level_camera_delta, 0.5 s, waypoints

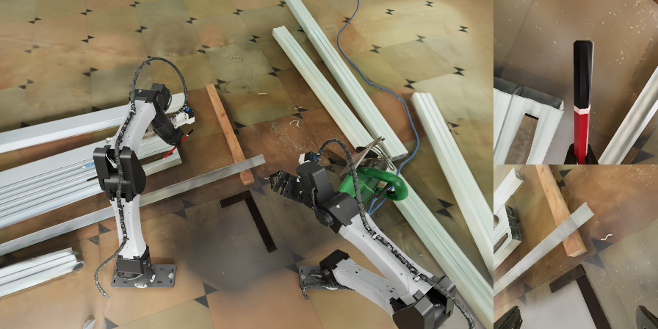R 117 735 397, -38 65 65, 84 55 -6, 93. L -253 798 594, 22 97 6, 72 -12 -68, 7. Camera 932, 0 85 53, 100 0 0

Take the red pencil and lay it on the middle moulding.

R500512497496500500501 L366522560521548541493
